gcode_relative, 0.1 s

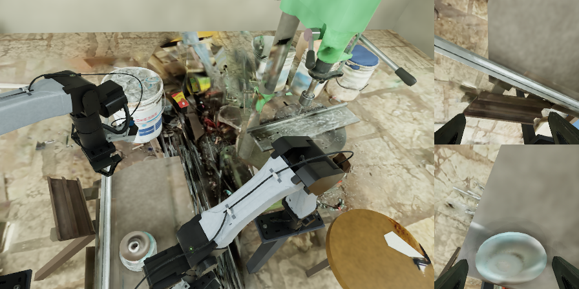R -80 -65 23, -1 3 -100, 88 48 1, 91. L 244 110 132, -1 1 -100, -91 -42 1, 92. Camera -229 -3 739, 59 -27 -76, -28 -95 13

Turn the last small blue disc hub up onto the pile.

T1 G91 G1 X0.0 Y0.7 Z0.6 A0.2 B0.1 C0.0 S92.2
